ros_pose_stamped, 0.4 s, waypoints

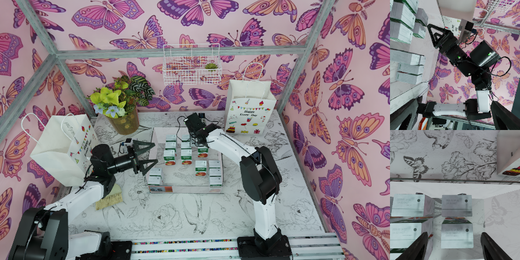R 439 -86 131, 57 -5 -82, -4 -100 4, 63. L 301 114 236, 38 -92 -8, 17 -2 98, 92. Camera -133 -40 919, 62 -1 -78, -3 -100 -1
right_pose: {position: {x: 0.4394, y: -0.0864, z: 0.1309}, orientation: {x: 0.954, y: -0.012, z: 0.299, w: 0.023}}
right_gripper: {position: 0.0630}
left_pose: {position: {x: 0.3005, y: 0.1143, z: 0.2362}, orientation: {x: 0.708, y: 0.200, z: 0.081, w: 0.673}}
left_gripper: {position: 0.0919}

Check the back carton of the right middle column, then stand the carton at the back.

right_pose: {position: {x: 0.3521, y: -0.0795, z: 0.1395}, orientation: {x: 0.986, y: -0.026, z: 0.166, w: -0.011}}
right_gripper: {position: 0.0631}
left_pose: {position: {x: 0.3002, y: 0.1144, z: 0.2358}, orientation: {x: 0.710, y: 0.194, z: 0.080, w: 0.672}}
left_gripper: {position: 0.0920}
